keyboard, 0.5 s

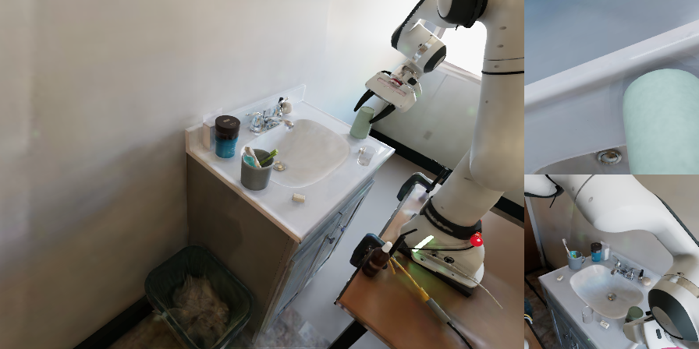R 465 491 950, -61 73 -31, 43 -3 -90, 86. Camera 579, 10 66 74, 99 -15 0

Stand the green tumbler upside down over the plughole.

> a1 r2 x15
